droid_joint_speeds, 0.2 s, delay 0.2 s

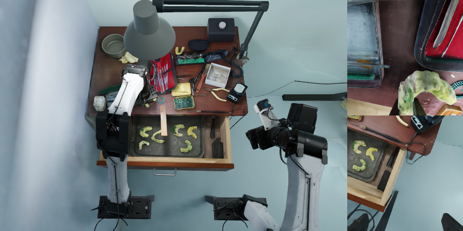R joints -17 71 68 -66 -14 -34, 268 -264 191, 40 14 -91, 35 -94 0, 85. L joints -8 133 111 -70 1 -29, 437 164 28, -4 -1 -100, 35 -94 0, 16. Camera 72 25 916, 33 2 -94, 1 -100 -1

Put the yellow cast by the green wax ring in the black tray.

[0.00, 0.00, 0.00, 0.00, 0.00, 0.00, 0.10, -0.21, -0.12, -0.15, -0.01, -0.04, 0.52, 1.00]
